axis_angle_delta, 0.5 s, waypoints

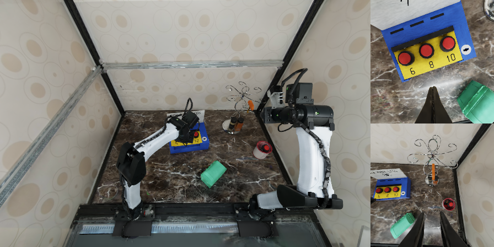R 315 -317 410, 70 2 -72, 4 -100 2, 27. L 347 42 172, 37 -9 -93, -22 -98 1, 0. Camera -135 40 883, 65 1 -76, 0 -100 -1

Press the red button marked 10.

done
